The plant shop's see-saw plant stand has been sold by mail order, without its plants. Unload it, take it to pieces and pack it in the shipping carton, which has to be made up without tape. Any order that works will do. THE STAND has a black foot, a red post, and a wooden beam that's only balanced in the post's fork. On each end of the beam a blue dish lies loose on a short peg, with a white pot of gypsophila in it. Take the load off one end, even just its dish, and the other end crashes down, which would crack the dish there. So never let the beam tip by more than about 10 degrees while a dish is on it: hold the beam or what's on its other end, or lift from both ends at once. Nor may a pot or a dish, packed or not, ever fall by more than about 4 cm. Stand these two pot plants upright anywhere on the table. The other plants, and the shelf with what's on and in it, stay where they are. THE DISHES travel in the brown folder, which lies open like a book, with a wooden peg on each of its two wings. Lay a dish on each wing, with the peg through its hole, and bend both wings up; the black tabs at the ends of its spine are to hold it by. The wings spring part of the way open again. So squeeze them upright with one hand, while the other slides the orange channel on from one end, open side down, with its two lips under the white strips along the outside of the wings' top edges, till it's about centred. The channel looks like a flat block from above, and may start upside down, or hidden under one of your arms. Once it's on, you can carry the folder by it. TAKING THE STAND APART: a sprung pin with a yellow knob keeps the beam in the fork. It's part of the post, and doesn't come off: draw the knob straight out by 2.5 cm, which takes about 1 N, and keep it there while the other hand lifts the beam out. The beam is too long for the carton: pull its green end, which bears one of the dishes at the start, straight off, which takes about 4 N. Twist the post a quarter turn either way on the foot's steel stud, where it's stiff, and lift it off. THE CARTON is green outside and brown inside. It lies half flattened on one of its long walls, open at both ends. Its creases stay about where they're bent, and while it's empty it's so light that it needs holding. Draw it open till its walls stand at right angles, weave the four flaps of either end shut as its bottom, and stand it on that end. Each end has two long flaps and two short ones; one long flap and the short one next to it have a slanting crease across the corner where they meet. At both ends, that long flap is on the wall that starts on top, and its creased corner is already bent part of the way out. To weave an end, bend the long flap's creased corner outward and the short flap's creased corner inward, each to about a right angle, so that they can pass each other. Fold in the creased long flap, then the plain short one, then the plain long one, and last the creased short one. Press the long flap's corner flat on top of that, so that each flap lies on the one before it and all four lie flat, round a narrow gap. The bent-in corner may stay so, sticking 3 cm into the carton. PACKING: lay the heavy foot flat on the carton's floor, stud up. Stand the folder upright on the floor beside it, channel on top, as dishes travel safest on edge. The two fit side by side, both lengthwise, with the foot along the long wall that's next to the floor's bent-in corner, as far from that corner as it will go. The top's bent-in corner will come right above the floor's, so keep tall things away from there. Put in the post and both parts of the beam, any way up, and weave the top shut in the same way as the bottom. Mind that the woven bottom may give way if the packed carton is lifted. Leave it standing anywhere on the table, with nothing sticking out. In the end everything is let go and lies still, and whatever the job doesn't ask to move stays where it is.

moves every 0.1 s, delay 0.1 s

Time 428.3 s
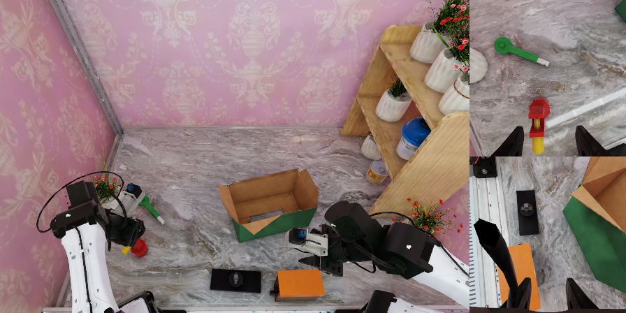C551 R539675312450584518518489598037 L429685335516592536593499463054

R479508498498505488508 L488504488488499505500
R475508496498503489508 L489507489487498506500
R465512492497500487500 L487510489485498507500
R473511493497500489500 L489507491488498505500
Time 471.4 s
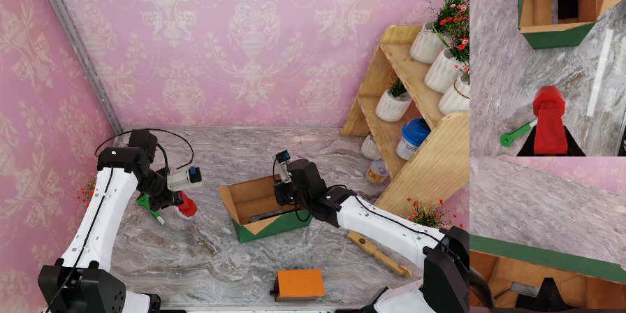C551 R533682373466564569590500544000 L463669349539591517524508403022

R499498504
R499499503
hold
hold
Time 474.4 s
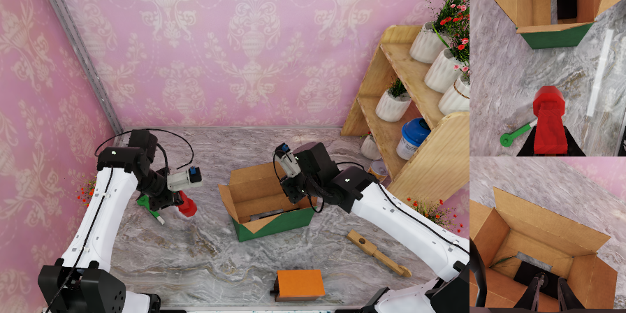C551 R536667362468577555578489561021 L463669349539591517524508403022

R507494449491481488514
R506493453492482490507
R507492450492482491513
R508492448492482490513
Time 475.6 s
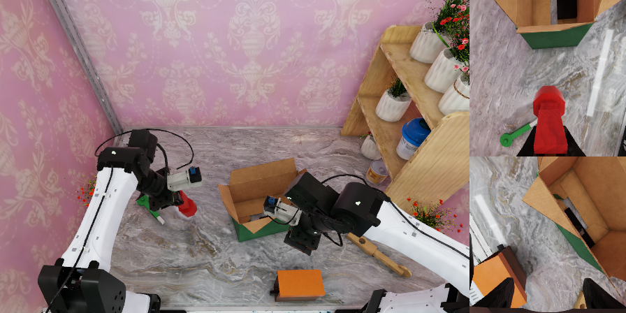C551 R538670324477595523536487592072 L463669349539591517524508403022

R517515452490483486514 L504490501
R516513459491485488507 L504489502
R516512465491486488506 L511480504501499500490
R516513469491487489506 L518473504501499500490
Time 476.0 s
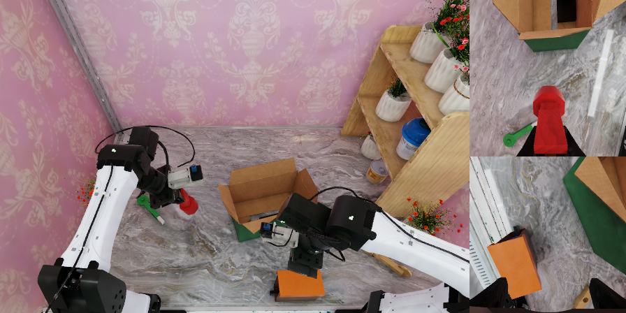C551 R539674315483597515523489597087 L465666349539590518523509403022

R515517466490485488500 L524466506
R513514472491488489500 L515476504
R512515475491487489500 L516482504499496501490
R512516477491487489500 L520485504498495501490
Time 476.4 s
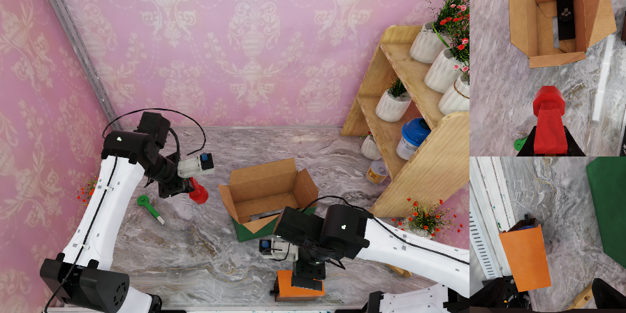C551 R540678309490599509512492599091 L472656352541589520521513403022

R513520474490485487500 L529479508500496501490
R512515478491487489500 L521483508500496500490
R510507483492491493500 L521487509500495500490
R510501487494494496500 L525490510500495501490
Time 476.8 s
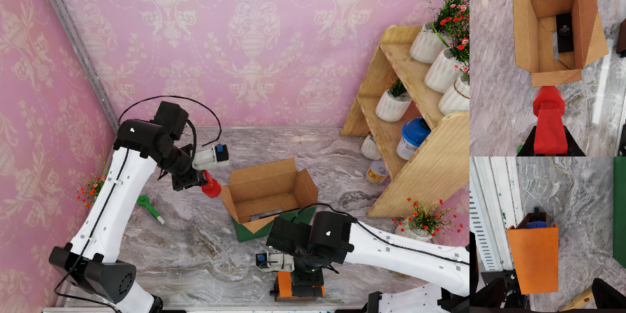C551 R540684305498600504501496600091 L482650353542588521521513403022

R510499488495496497500 L533487513501496500490
R510499489495496496500 L525490511501496500490
R510499489495497496500 L524494512501495500490
R510499489495497497500 L527497513501494499490
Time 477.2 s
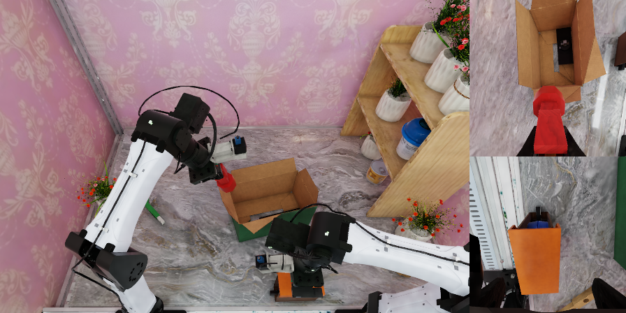C551 R540684305498600504500496600091 L492646355544588521520513403022

R510499489495497497500 L533497516502495499490
R510499489495497497500 L528499514503496499490
R510499489495497497500 L521503516504495498490
R510498489495497497500 L515506515504495497490
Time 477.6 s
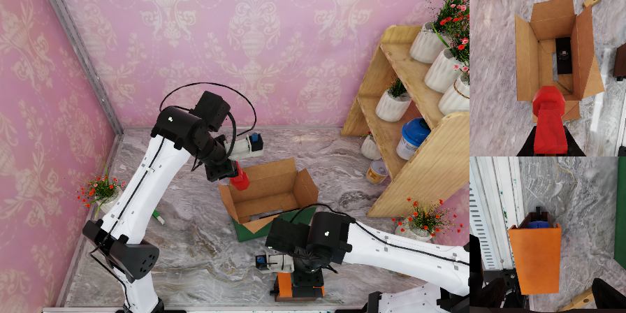C551 R541684305498600504500496600091 L502647357544587520521512403022

R509498490496497497500 L515509515504496497490
R508498493497498497500 L514508513505497497490
R506498494498498498500 L513504512506497497490
R505498495 L511500512506497497490
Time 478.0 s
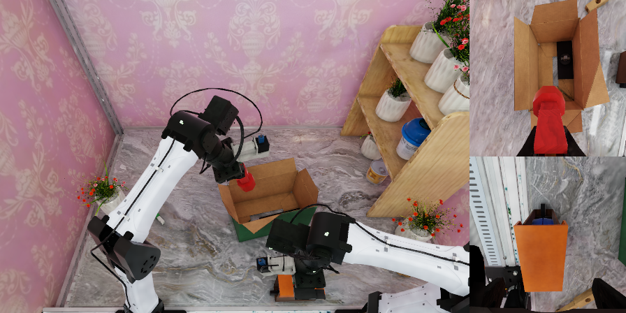C551 R542684303499600501498499600091 L506652359545587520523511403022

R505498495 L509497511506497496490
R505498495 L508496510506497496490
R505498495 L508499509506497497490
R505498495 L507497507506498497490
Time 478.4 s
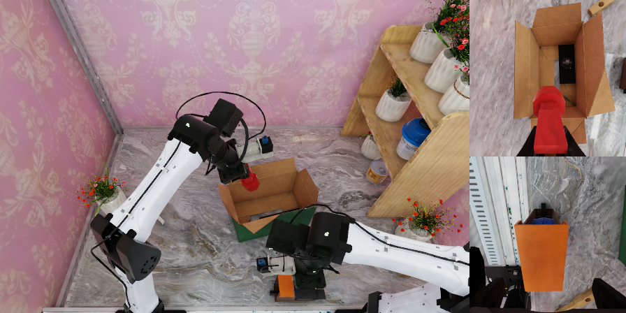C551 R542684303499600501498499600091 L508654360546586521524511404022

R505498496 L505494507506498497490
R504498496 L502490507506498497490
R503498498 L500489506506498498490
R502498498 L500489505505498498490
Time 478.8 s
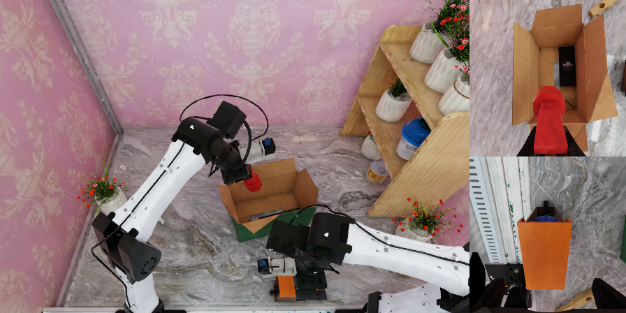C551 R542684303501600500497500600091 L510655361546586522524511404022

R502498499 L500490505505498498490
R502498499 L500490505505498498490
R502498499 L500490505505498498490
R501498499 L500490505505498498490
R501498499 L500490505505498498490
R501498499 L499490504505498498490
R501498499 L499491503504498498490
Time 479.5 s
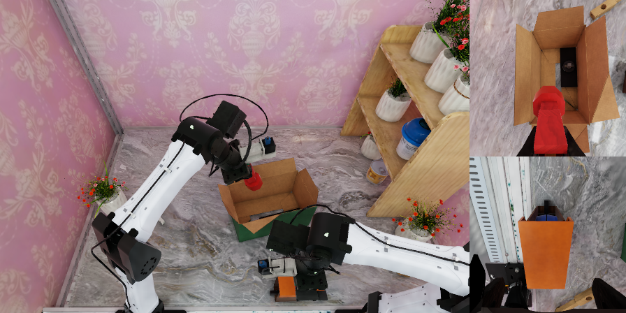C551 R543684302501600500497500600091 L510654361547585523525513404022

R501498499 L499494501503499499490
R501498499
hold
hold
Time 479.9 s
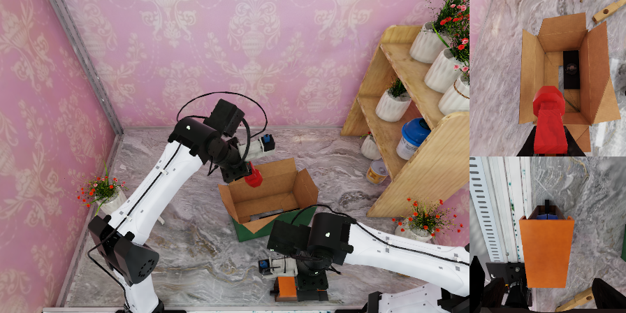C551 R543684302501600500497500600091 L510652362548584526526515405022

hold
hold
hold
hold
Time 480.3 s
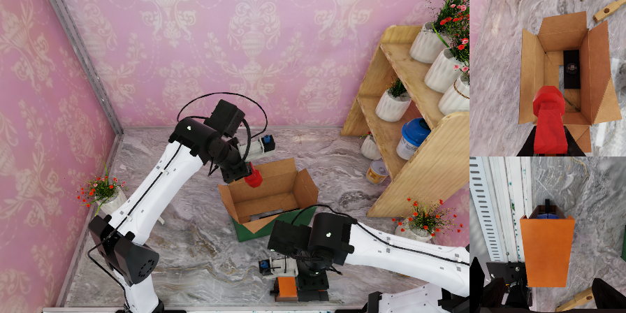C551 R543684302501600500497500600091 L510653362547584526526515405022

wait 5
R500509501 L501510501499500503490
R500518500500501500500 L502520502498500505490
R501523500 L502528502498500507490
R499523501 L502532504498499508490
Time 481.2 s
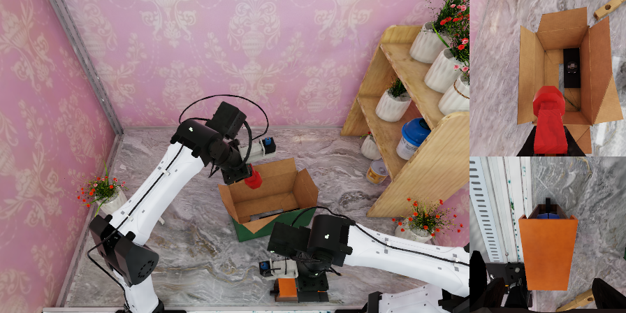C551 R544687302502600499497501600091 L510655362545585526525516404022

R496519502501502503500 L502532506498499509490
R495517503501502503500 L503532508498499509490
R495516503501502503500 L504534509498499509490
R495516503501501503500 L503541508496499510490
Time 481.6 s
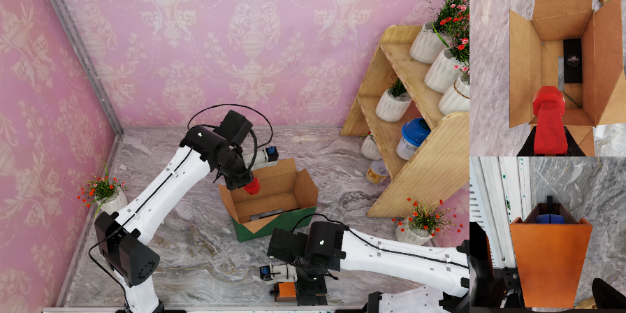C551 R545693301503600499497501600091 L511662361539588526524517404022

R496512503 L503544508495499511490
R497507503 L503542508496499511490
R497503503 L503541508496498511490
R498502502 L502541506496498510490
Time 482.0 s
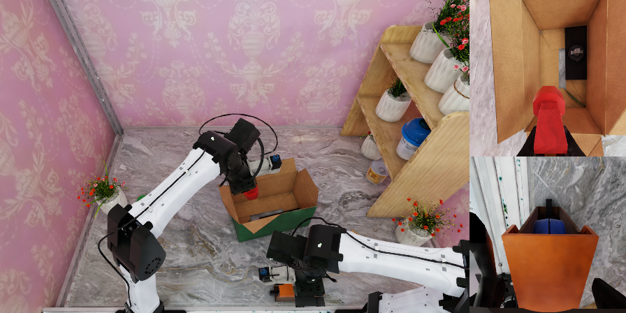C551 R544696302501600499497501600091 L512673363531592523523517404022

R499502501 L501542506496498510490
R500502501 L500542506496498510490
R500502502 L500542506496498511490
R500502502 L500542506496498511490
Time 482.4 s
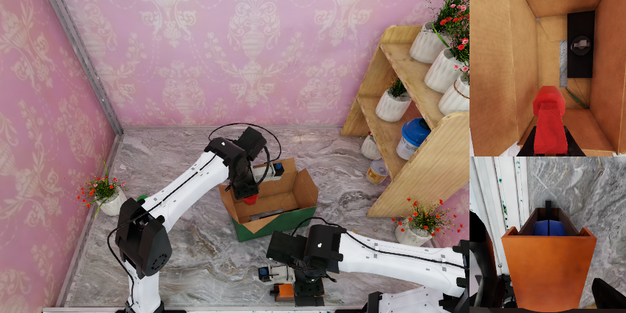C551 R544696302501600499497501600091 L512681364524594522523517404022

R500502501 L499539505496498510490
R500502501 L498536503496498509490
R500502501 L497533502497498508490
R500502502 L497532501497499507490
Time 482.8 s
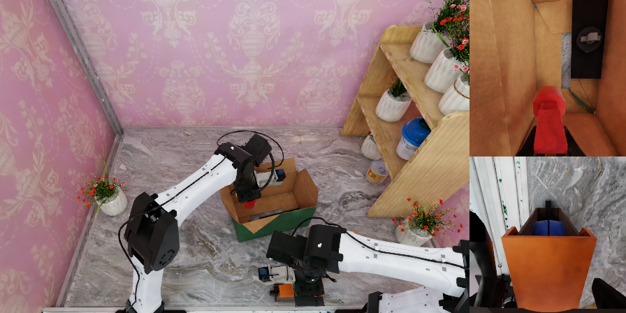C551 R544696302501600499497501600091 L513689365518596521523517404022

R500502502 L497527501497499506490
R500502502 L497526501496499506490
R500502501 L497525501496499506490
R500502501 L497526500496499506490
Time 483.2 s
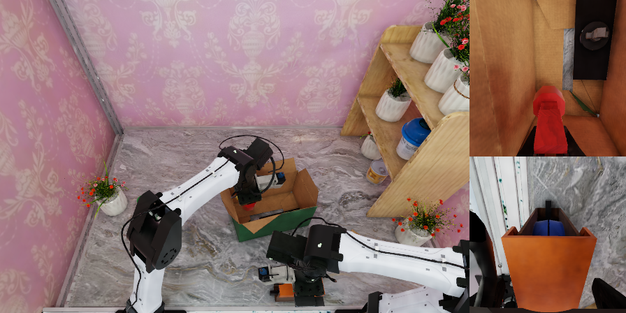C551 R543696302501600500497501600091 L513693366516596522523518404022

R500502501 L496524499496499506490
L496524498496499506490
L496524498496499506490
L496526498495500506490
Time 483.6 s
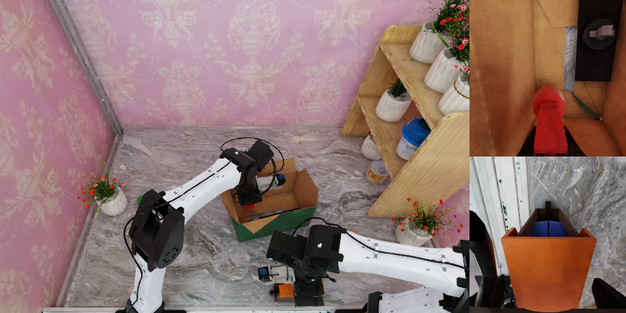C551 R543696302501600500497500600091 L513695366514597522523518404022

L496526498495500506490
L496524498495500506490
L496520498496500506490
L496517497496500505490
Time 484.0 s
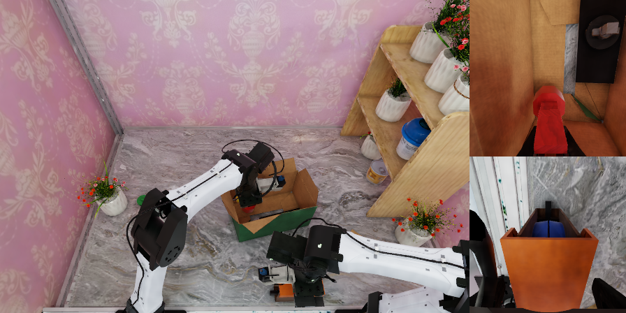C551 R543696302501600500497500600091 L513697366513597521523517404022

L496516497496500505490
L495516497496500505490
L495516497496500505490
L495516497496500505490
L495516497496500505490
L495516497496500505490
L496515497496500505490
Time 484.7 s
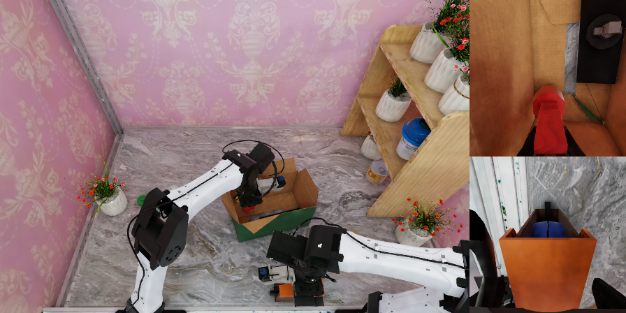C551 R543696302500600500497500600091 L513699366512597520523517404022

L496510497497500504490
L497504497
L497501497
L498501497
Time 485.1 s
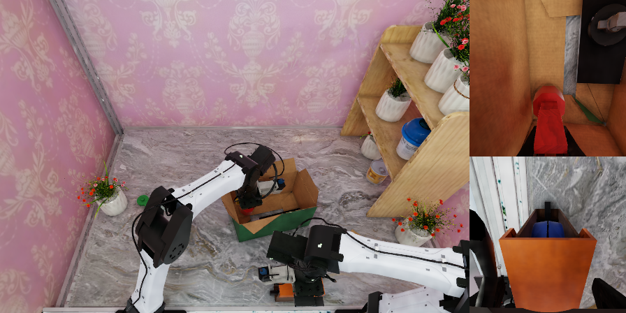C551 R543696302500600500497500600091 L513701366510598519523516404022

R500500500500500500464 L498501497
R500500500500500500464 L498501497
R500500500500500500481 L498501497
R500500500500500499494 L497501497
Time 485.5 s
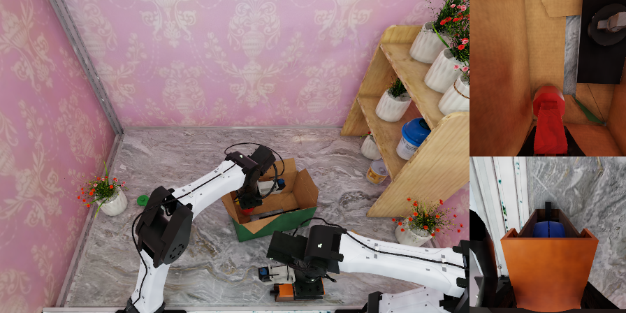C551 R543696302500600499497501600062 L513701366510598519523516404022

R500500500500500499494 L497501497
R500500500500500500494 L497501497
R500500500500500499504 L497501497
L498501497
L498501497
L498501498
L498501498
L498501498
L498501498
L498501498
L498501498
L498501498
L499501498
L499501498
L499501498
L499501498
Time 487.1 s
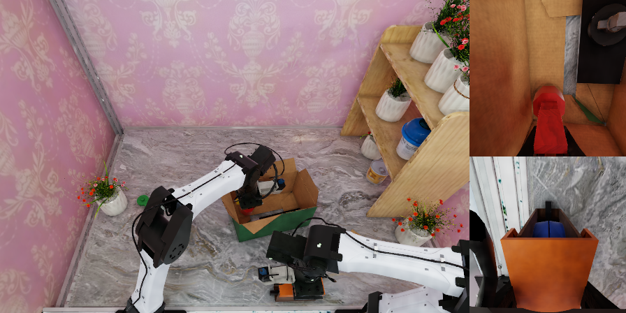C551 R543696302501600499497501600062 L513701366510598519523516404022

L499501498
L499501498
L499501498
L499501499
L499501499
L498501499
L499501499
L499501499
L498501499
L498501499
L498501499
L498501499499500500514
L498501499499500500506
hold
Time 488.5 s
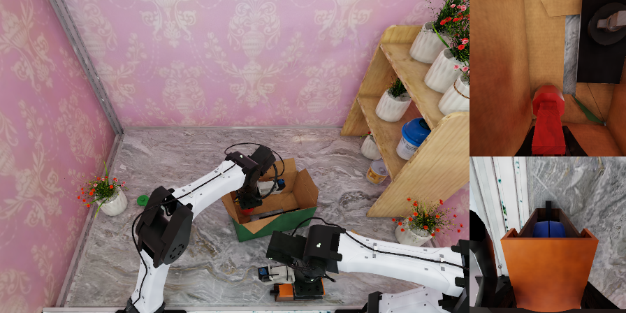C551 R543696302501600499498501600062 L512702365508598518522516404031

hold
L501500502
L501500502
hold
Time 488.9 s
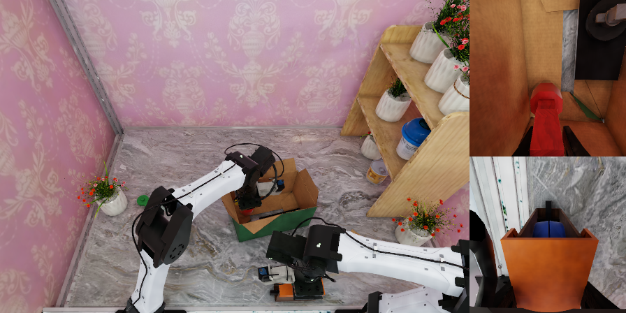C551 R543696302501600499498501600062 L512702365508598518522515404028

L502500501500500499514
L502500501500500499514
L502499501500500499508
L502499501
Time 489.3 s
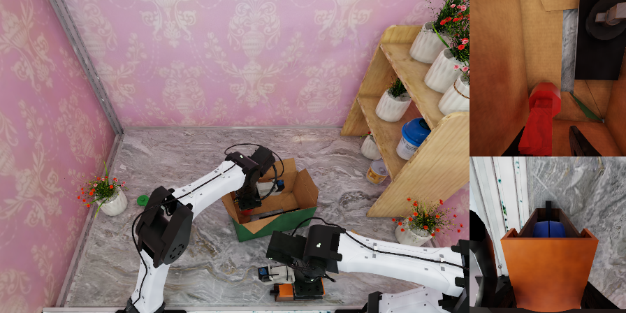C551 R543696302501600499498501600062 L512702365508598517522515404041

L502499501
L502499501
L502488500501500497500
L501477498501501494500
L500467497502501492500
L500456496503502490500
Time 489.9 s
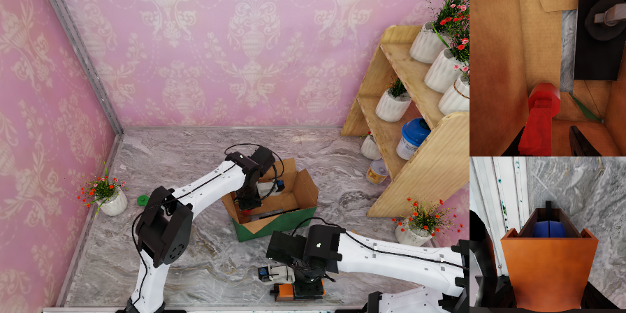C551 R543696302501600499498501600062 L512701364509598516522514404041

L499444496505502488500
L499438496506502486500
L499435495506503484500
L497435494506503484500
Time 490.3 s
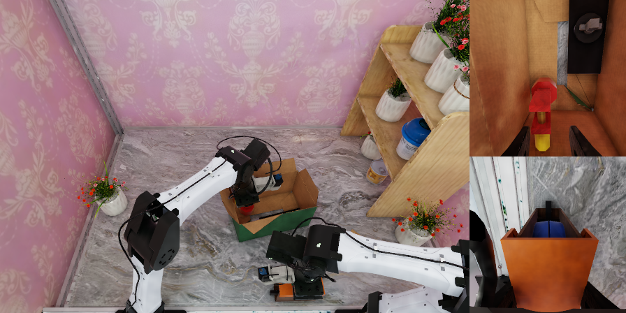C551 R543696302501600499498501600062 L511691363517597518523514404041

L497446494505503486500
L491451491503503486500
L484454487502503486500
L479454484502503485500
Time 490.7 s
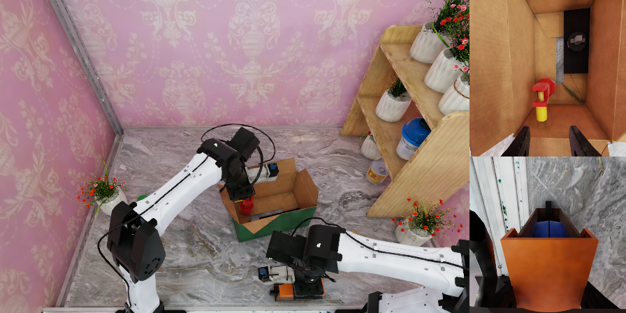C551 R543696302501600499498501600062 L508676361530593520524513404041

L473456480502503485500
L471461477501503485500
L473468478500503486500
R499496501500500501500 L475481483501496488500
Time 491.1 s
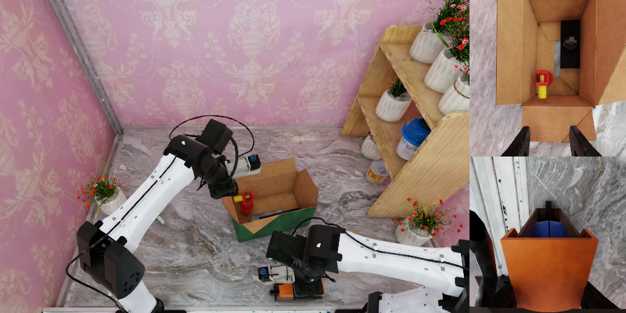C551 R543696302501600499498501600062 L498666357540589522527511404041

R498492501501500502500 L478492488502490490500
R498483501 L479502493504483492500
R498476501 L481502502507478493500
R499465501 L480502509509475493500
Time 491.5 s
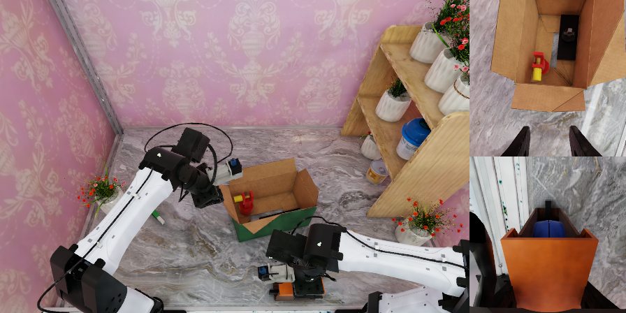C551 R543693302500600500498500600062 L489669351543587525540506408041

R501460500 L477501515510472494500
R504456500502500502500 L474502517510471495500
R506456501503500503500 L474501517511470495500
R508469500 L481496516510477496500
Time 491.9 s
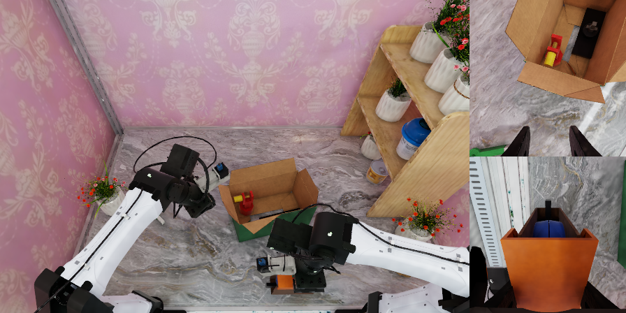C551 R541681303496600501498499600062 L482674351537586536559508420041

R506468506506499505500 L482494515510479496500
R504464511511498509500 L481494516510478496500
R502462514513497512500 L481496513509480497500
R499457519515497515500 L480497512509479497500
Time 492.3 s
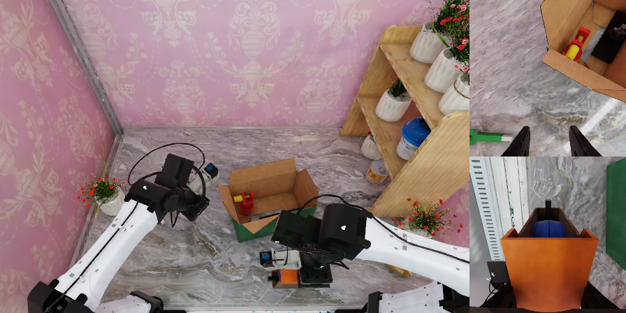C551 R542671305492599507498492600062 L475678353529584546576509435041

R499456522517497514500 L479496513510478497500
R497458525517497513500 L479497513510479497500
R496457528518497512500 L478496513510479497500
R496456531519497512500 L479495513510479496500
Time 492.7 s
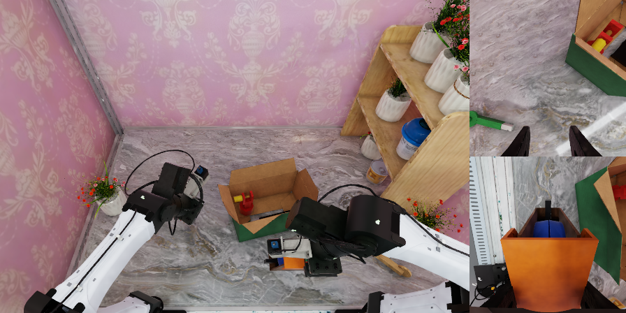C551 R541660311482596519497480598062 L470682353521583552586510450041

R496454534520497511500 L478496513510478497500
R495455537519497509500 L479496512510478497505
R494456539519497506500 L479496512510479497505
R492458541518497504500 L479496512510479497500
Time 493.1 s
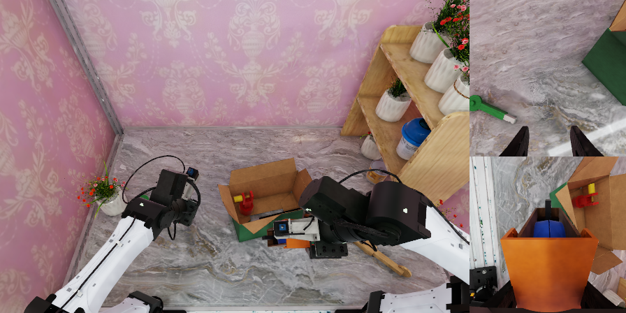C551 R542648320475591532499466594062 L465685354511582557594511466046

R491468533515496502500 L482493512510483498500
R491471536515496502500 L483493512510483498500
R492471539516496502500 L482494511510482498500
R491467546518497503500 L480496510510480498500
